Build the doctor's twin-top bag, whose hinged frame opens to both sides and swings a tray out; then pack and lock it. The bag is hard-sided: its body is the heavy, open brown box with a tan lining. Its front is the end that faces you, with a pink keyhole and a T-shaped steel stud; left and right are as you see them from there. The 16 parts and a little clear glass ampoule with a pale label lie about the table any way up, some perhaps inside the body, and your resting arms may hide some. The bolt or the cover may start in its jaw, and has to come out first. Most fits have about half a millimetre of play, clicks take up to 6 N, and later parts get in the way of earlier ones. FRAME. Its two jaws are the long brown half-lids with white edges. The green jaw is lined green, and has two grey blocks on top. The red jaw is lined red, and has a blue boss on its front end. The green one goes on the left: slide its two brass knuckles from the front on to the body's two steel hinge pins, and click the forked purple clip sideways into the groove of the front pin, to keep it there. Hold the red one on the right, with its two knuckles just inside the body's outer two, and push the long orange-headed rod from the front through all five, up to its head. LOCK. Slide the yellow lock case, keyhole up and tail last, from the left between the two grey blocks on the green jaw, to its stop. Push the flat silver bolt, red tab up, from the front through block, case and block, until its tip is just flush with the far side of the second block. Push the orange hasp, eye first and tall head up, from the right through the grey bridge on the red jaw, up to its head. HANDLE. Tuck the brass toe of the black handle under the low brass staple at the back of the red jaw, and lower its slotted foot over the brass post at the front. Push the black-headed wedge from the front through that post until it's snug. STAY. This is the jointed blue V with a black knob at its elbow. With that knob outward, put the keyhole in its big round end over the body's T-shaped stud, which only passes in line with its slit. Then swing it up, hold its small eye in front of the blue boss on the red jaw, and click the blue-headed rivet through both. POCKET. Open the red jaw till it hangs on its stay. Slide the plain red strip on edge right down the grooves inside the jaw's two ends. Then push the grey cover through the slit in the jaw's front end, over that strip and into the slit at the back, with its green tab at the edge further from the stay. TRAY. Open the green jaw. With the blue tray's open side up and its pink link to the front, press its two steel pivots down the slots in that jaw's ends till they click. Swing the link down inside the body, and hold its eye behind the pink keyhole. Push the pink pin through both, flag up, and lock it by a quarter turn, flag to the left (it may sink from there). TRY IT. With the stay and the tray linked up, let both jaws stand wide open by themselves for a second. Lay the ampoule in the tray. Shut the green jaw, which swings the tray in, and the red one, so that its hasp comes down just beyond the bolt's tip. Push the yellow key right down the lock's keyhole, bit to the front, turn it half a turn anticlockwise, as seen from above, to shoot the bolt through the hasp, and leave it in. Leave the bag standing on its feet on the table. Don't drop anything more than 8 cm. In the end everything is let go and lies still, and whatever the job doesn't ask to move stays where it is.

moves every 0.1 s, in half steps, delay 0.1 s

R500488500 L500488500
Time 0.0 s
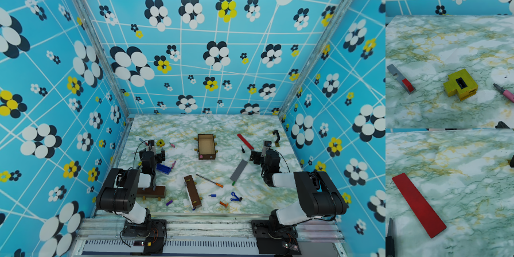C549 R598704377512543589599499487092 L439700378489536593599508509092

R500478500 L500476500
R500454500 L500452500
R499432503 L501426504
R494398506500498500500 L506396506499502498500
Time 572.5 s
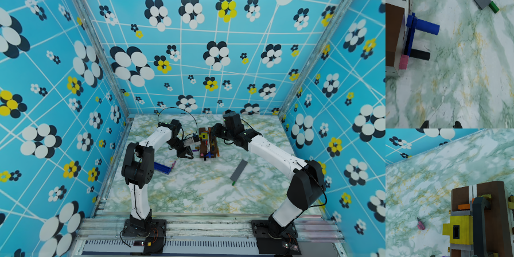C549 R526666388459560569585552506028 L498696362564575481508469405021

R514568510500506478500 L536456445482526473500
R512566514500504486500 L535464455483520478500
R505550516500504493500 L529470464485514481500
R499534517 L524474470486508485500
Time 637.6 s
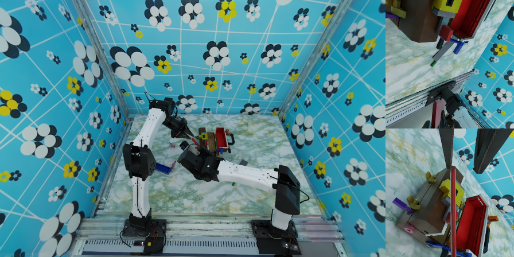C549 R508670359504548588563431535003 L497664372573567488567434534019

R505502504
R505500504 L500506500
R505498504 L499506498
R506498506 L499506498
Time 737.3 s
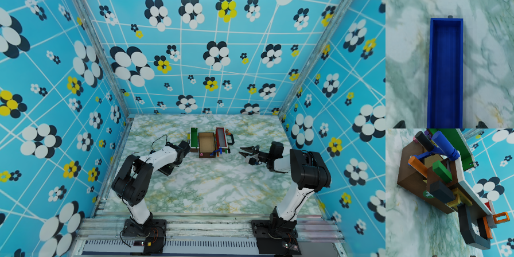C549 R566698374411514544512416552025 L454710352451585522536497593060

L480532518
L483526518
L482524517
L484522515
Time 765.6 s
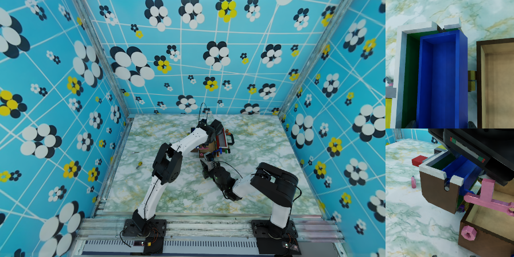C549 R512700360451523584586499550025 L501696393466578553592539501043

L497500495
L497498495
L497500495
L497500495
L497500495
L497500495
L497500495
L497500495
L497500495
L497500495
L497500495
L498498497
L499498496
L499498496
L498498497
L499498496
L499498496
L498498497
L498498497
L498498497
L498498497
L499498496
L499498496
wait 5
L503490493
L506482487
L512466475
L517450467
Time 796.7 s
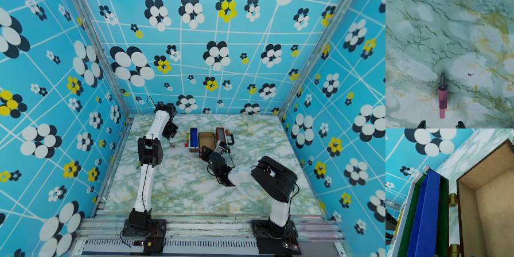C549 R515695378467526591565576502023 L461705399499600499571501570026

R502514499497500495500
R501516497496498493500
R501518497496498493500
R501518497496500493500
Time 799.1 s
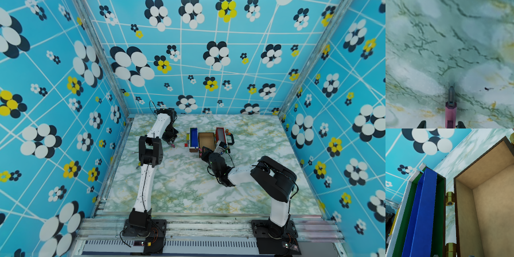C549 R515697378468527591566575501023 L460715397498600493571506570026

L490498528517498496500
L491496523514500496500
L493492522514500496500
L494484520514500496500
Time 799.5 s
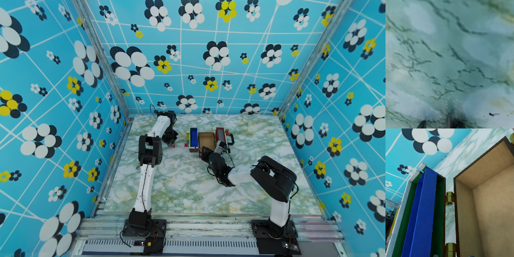C549 R515697378468527591566575501023 L459720398499600495570505571026

L493488519512500497500
L493494519512500497500
L493500519511500498500
L494502516509500496500
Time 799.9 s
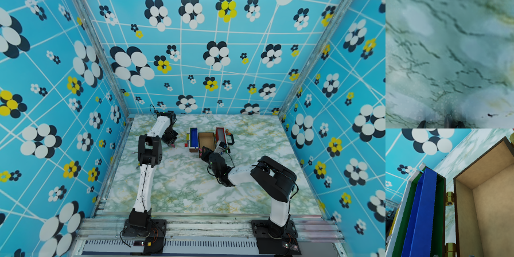C549 R515697378468527591566575501023 L459720398499600496571504571026

L494502516508500497500
L494500516508500497500
L494500516508498497500
L494502516508498497500
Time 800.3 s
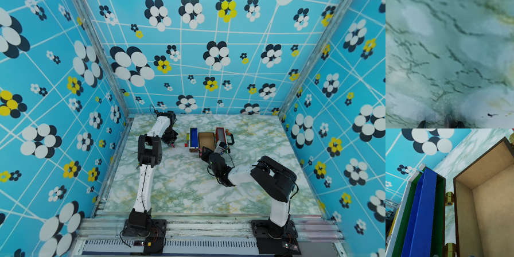C549 R515697378468527591566575501023 L459720398499600496571503570026

L494502516508498497500
L494500516508500497500
L494500516508498497500
L494502516508498497500
L494502516508498497500
L494502516508498497500
L492502520509498496500
L489502524512498497500
L494502520511500498500
L499502517507500500500
L499500513
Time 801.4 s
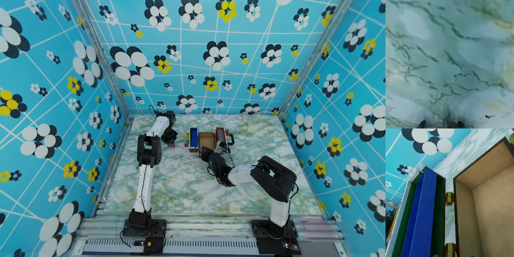C549 R515697378468527591566575501023 L459720399501600499571500571026

L499500506
hold
hold
hold
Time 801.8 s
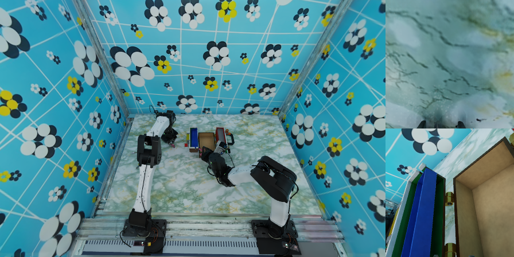C549 R515697378468527591566575501023 L460720401501600501571499571026

hold
hold
hold
hold
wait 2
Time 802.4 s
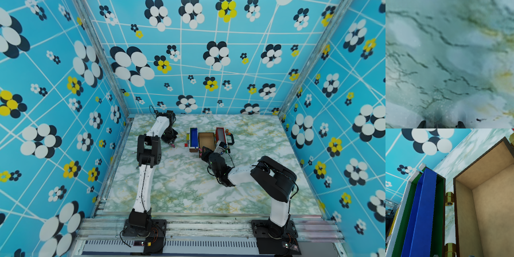C549 R515697378468527591566575501023 L460720401501600501571498571026

L496500498
L492500498
L492500498
L493500497
L493500497
L492500498
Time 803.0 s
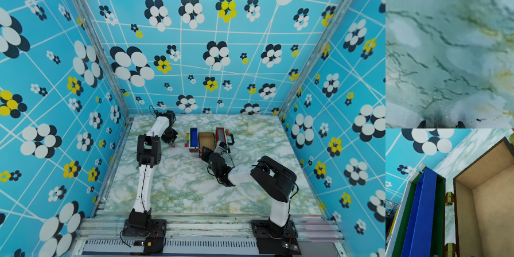C549 R515697378468527591566575501023 L460720401501600501571498571026

L492500498
L492500498
L493500497
L492500498
L492500498
L493500497
L493500497
L493500497
L493500497
L492500498
L493500497
L493500497
L493500497
L494500499
L493500497
L494500499
L494500499
L494500499
L494500499
L494500499
L494500499
L496500498
hold
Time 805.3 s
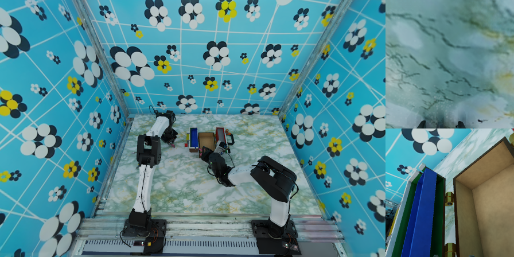C549 R515697378468527591566575501023 L459720401500600501571499571026

L497500499497500499474
L497500499497500499474
L499500498497500499491
L505500504
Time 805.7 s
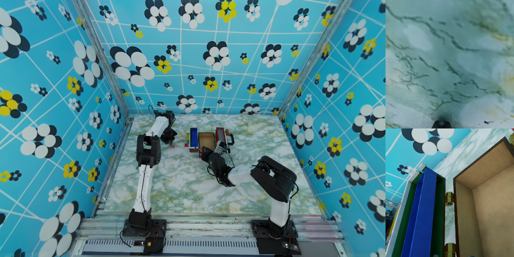C549 R515697378468527591566575501023 L458720400499600500570500571005

L512500507
L513500508
L513500508
L513500508
L514500510
L514500510
L514500510
L514500510
L514500510
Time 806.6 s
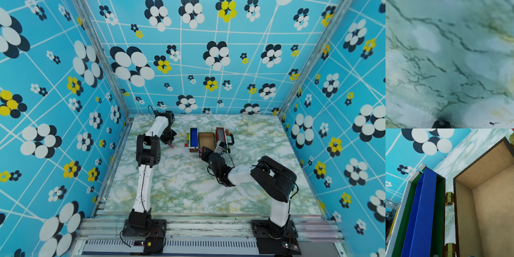C549 R515697378468527591566575501023 L457720399499600499570501571005

L512502507
L511504502
L511504502
L511504502
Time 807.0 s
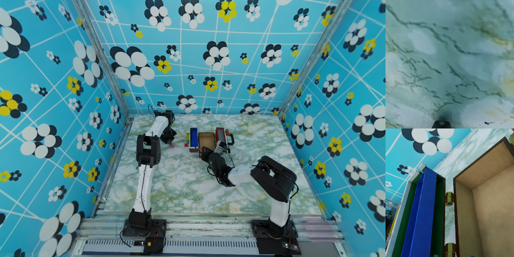C549 R515697378468527591566575501023 L457720400499600500570501571005

L511504502
L511504502
L511504502
L511504502
L511504502
L511502502
L511500502
L508500502
L506500501
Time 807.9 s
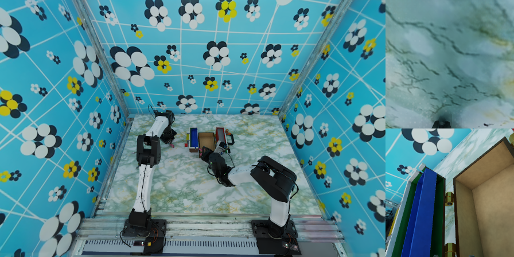C549 R515697378468527591566575501023 L458720400500600500570500571005

L506500501
L507500500
L507500500
L506500501
L506500501
R501498490 L507488500
R501496480500498500500 L512476500
R506486470 L512454497
R506470462 L511438495502502499496
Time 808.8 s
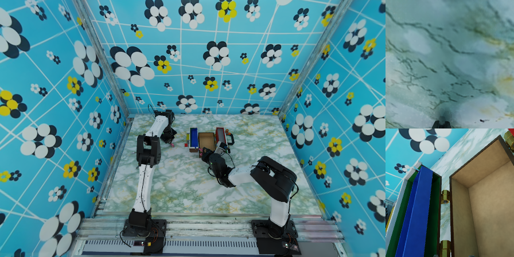C549 R516698376468529590567574500023 L458718401500600501570499571005

R503440460501500497500 L523412487505504497496
R500426460501500490500 L535390480509506496496
R497448459498502482500 L542378477513508494496
R495478460498502475500 L546362479522510493496
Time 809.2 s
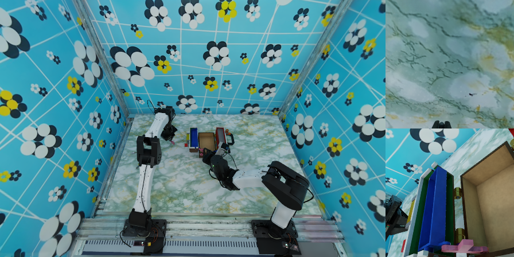C549 R516689370467527590567574503023 L460710401500600502572499570005

R495504463496502469500 L544360483526508492496
R499512462498502468500 L543368481526508492496
R500500464502502470500 L545384478523510492496
R500492464503502472500 L546398475521510491496
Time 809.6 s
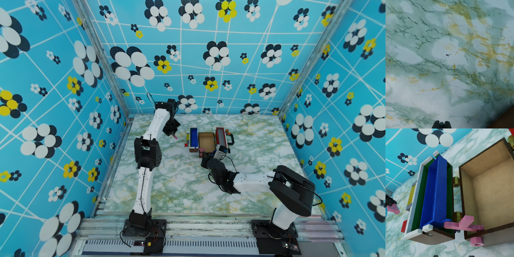C549 R515690364470533590576564502023 L467693399503599513575489565005

R503492465503502472500 L551402472519510490496
R503492465503502472500 L552398470521510489496
R504490466506502472500 L551398469521512489496
R504488466506500472500 L555398467524512489496
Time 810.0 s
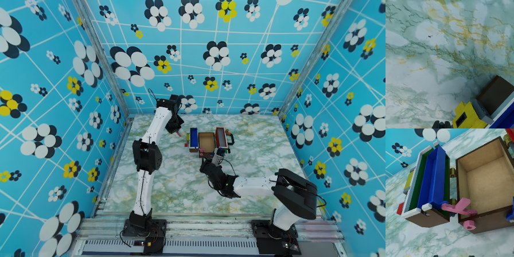C549 R514690358474536590584554503023 L474681396508598520578482559005

R507486467506500472500 L556398465526512488496
R510486467506500472500 L558398464527512487496
R510486467507500471500 L561404462526514485496
R510488465507500471500 L563410461523514485496
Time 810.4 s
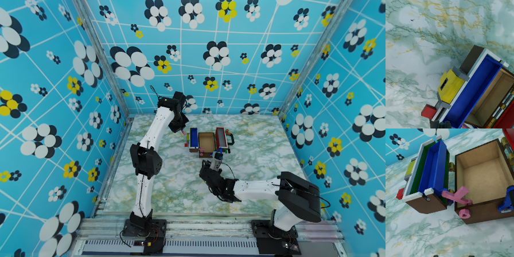C549 R514690352477537590590543506023 L482670390513595527582475551005

R511488466507502471500 L565418460521516484496
R514488467507502471500 L569428455517516486496
R515486468510502472500 L570436447513518487496
R515482468510500472500 L570440442511518488496
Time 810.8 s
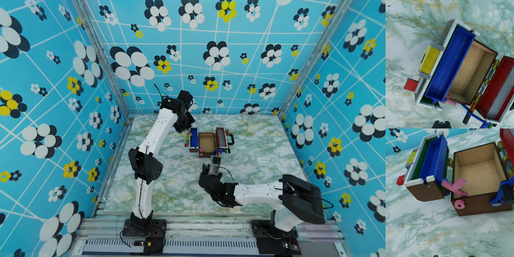C549 R515690346480537591595531509023 L492662384519593531585469542005

R515480468510500472500 L564456434505518489496
R518482469510500472500 L561470429500518493496
R518482469510500472500 L557482427495518496496
R518482469512500471500 L551500428492518498496
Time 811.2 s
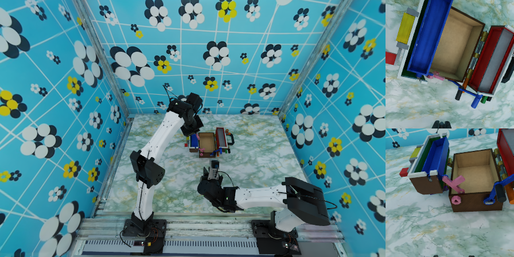C549 R516688341482535592597519512023 L503660375524593528589468532005

R521482470512500471500 L545516427488516500496
R521480470512500471500 L539526429488516503496
R522480471513500472500 L535530434486514504496
R522478471515500471500 L533530438488512503496
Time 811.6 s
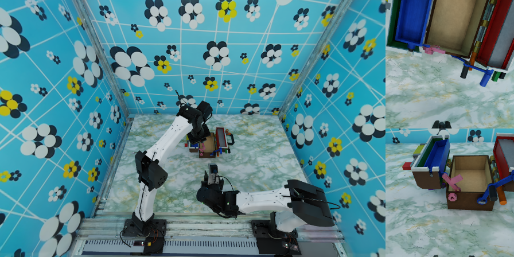C549 R517687336484533593599507515023 L510667365521596517593475525005

R522480471515500471500 L529536443486510504496
R523480473515500471500 L527546446487510506496
R523480477513500472500 L525546457492508503496
R523480480512502475500 L523548466494506502496
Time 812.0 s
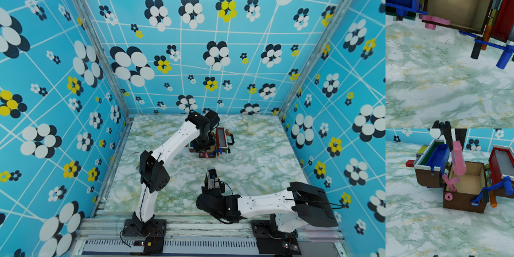C549 R518684332485529594598495517023 L514676356516599506596483520005

R520484487510502479500 L519532478498504497496
R517486496510502482500 L520518487502502492496
R513486506508502487500 L518514491503502491496
R513488508508502490500 L515510490506502491496
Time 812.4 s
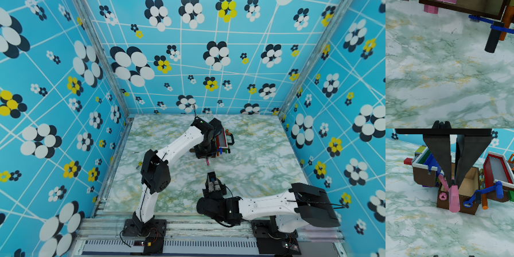C549 R519683330487527595597486518023 L515684352512599501598488518005

R511490510507502493500 L515500490508500490496
R510490508506504494500 L514490493508500490496
R508490512505504497500 L514484496508500487496
R507492514503504498500 L513484494508500487496
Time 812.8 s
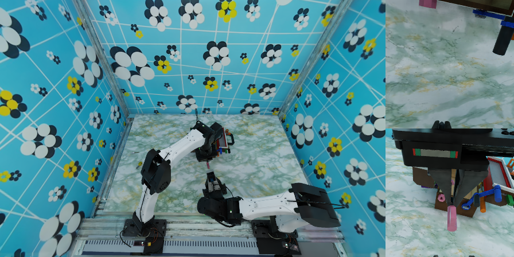C549 R520683330486526596597482519023 L516689351512599500598488517005

R507494517 L511490491507500488496
R507496514 L512488492508500490496
R505498508 L513482494508500490496
R503500505 L511476495508500490496
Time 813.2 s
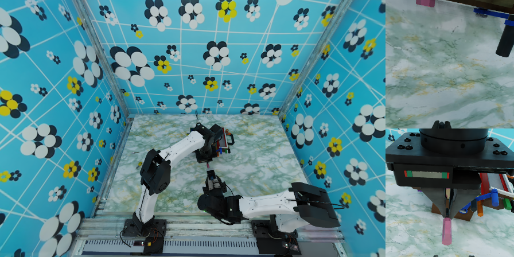C549 R520682333488525596597482517023 L517692350513599500598488516005

L508472495506500491496
R504502502 L507474496506498491496
R504502502 L506474494506498491496
R504502502 L506474494506498491496
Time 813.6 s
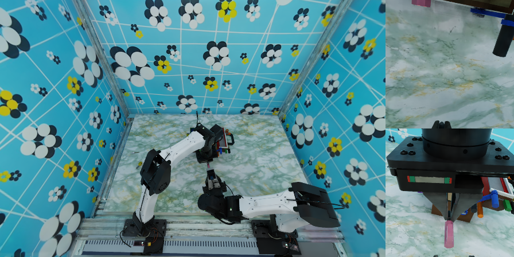C549 R520682333488524596597482517023 L517692350513599501598487516005

R504502502 L506474494506498491496
R504502502 L506472494506500491496
R503502501 L506472494506500491496
L506472494506500491496
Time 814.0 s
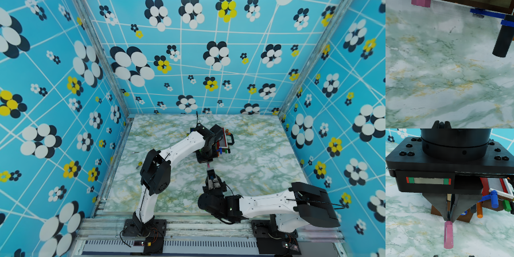C549 R520682333488524596597482517023 L517692351513599501598487516005

L506472494506500491496
L506472494506500491496
L506472494506500491496
L506476494504500492496
L505486497
hold
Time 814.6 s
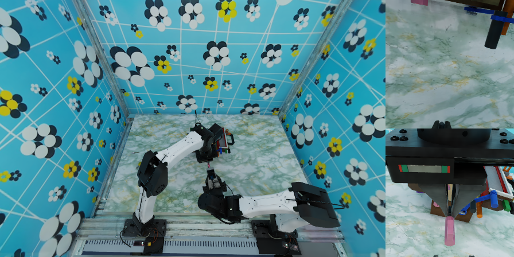C549 R520682333488524596597481517023 L517688350516599504597483515005

L502506499
L502506499
L502506499
L500506500
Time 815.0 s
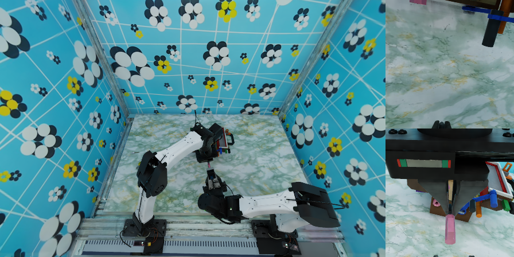C549 R520682333488525596597481517023 L518688350517599504597483516005

L500506500
L500506500
L500506500
L500506500
L500506500
L500506500
L500504500
L499504503
L498502504500498500496
L498504504
L498502504
L498502504
L498500504
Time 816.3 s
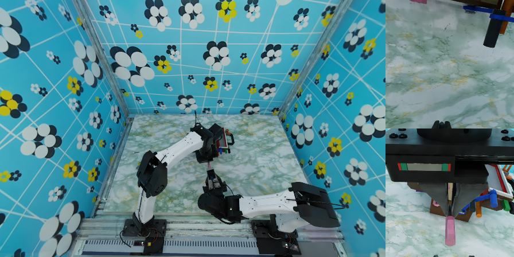C549 R520683333488525596597481517023 L518688350517599503597483516005

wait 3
R499502510
R496502519
R494504528
R491502530
R489506527500500500500
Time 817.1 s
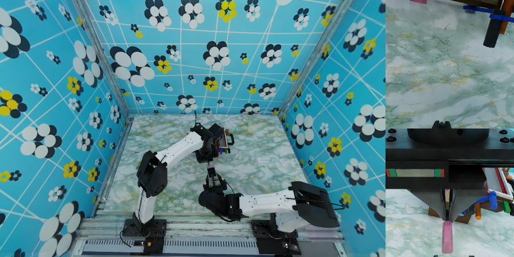C549 R521682336489525596597482516023 L518688350517599503597483516005

R487508523
R486512519
R488510518
R488508518
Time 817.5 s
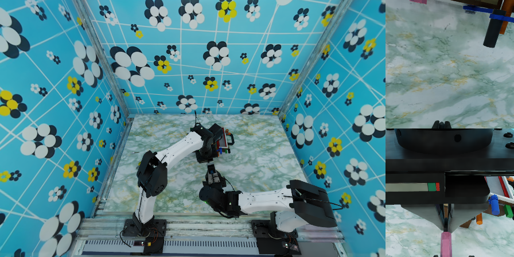C549 R520683339489525596597483515023 L518688350517599503597483516005

R487510520
R488510515
R489510509
R491506504
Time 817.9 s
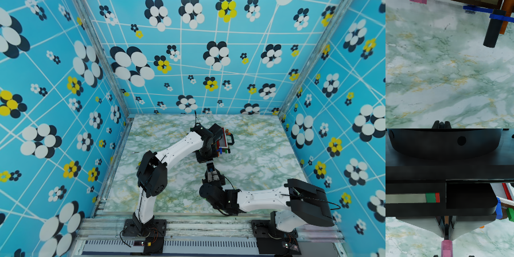C549 R520683341489525596597483515023 L518688350517599503597483516005

R492506505
R493508504
R493508504
R493508504
